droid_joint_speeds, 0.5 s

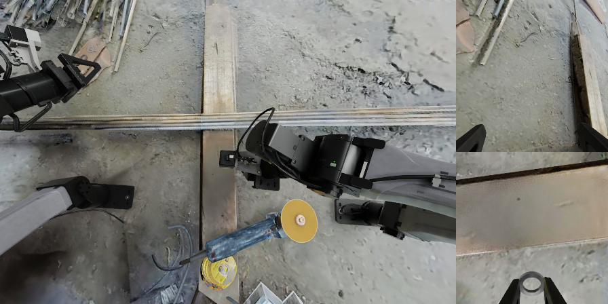R joints 69 92 60 -32 -11 -16, 99 -36 86, -5 47 -88, 100 -3 -7, 24. L joints 12 62 39 -20 27 -20, 314 390 145, 71 -31 -63, 11 -83 54, 91. Camera 61 0 564, 17 3 -99, 6 -100 -3

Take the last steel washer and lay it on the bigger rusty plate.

[-0.20, -0.01, -0.06, 0.60, -0.29, 0.12, 0.82, -0.21, -0.43, -0.25, 0.17, 0.17, -0.55, 0.00]
